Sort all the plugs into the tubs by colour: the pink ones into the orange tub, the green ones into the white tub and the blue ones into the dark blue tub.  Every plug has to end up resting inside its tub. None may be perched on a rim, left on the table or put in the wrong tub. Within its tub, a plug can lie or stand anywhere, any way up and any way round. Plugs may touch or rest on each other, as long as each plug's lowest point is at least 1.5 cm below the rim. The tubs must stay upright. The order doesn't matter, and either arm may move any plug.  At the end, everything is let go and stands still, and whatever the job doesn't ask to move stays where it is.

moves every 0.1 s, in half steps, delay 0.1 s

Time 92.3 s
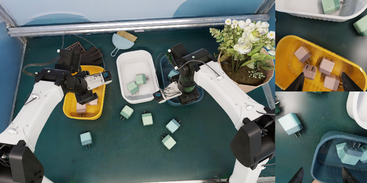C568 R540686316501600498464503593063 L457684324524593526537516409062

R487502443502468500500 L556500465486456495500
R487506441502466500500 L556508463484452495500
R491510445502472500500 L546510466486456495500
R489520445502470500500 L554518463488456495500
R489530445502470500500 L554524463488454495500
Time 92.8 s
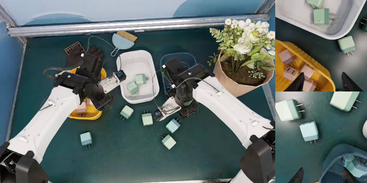C568 R537687304501600498447502585063 L470683317520595524557508418062

R490534451502474500500 L548526468490456496500
R492540462502478500500 L549540474492460496500
R493540474504484502500 L541552480492460496500
R495540480502486500500 L539558486494464498500
R497534484502488500500 L534554494496470498500
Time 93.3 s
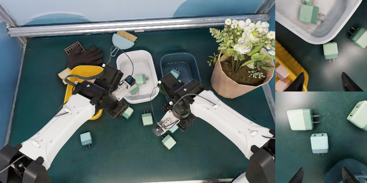C568 R535693296501600498436502577063 L480688309516596521574502432062

R496528490502492502500 L526556501498476498500
R500526490502494500500 L516558505498482498500
R500524490 L510558504500486500500
R500522492 L510552506500490500500
R502520492 L510546504500494500500
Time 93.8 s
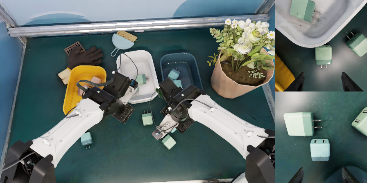C568 R534698295500600499433501574063 L484694307515597520581499441062

R504520490 L510542506
R507520488 L508544504
R507522488 L506546504
R507522488 L504546504
R506518490 L502538504
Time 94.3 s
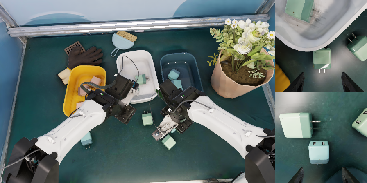C568 R534699295500600500433500574063 L485697307516597521582499443062

R506516490 L502532504
R507516488 L502528504
R507516488 L502528502
R507516488496496496500 L500528502
R509516486496496496500 L500524500
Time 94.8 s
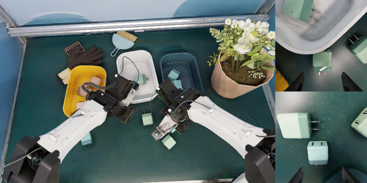C568 R534700295499600501433499574063 L485699307516597521582499443062

R509514486496498496500 L500518502
R509516486496498496500 L502518502
R509514486496498496500 L500518502
R509514486496498496500 L500518500
R509514486496498496500 L500518500
R509514486496498496500 L500518500
R509514486496498496500 L500518500
R507512488 L500518500
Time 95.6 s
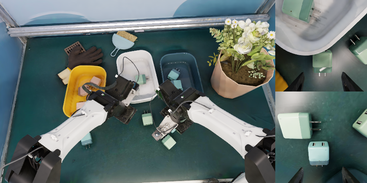C568 R534700295500600500433500574063 L485700307516596521582499443062

R502508494 L500518500
L500516500
L500510500
hold
hold
